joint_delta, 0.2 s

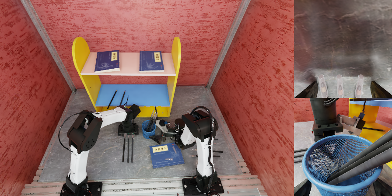R joints 17 122 28 76 -57 -14, 304 -68 53, 26 95 -18, 96 -27 -2, 93. L joints -36 119 81 -52 0 -38, 303 82 13, -1 0 -100, 2 -100 0, 79. Camera -125 -22 855, 66 -2 -75, -3 -100 0

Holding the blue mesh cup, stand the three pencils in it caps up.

R500498499497503499501 L497501494498494498501
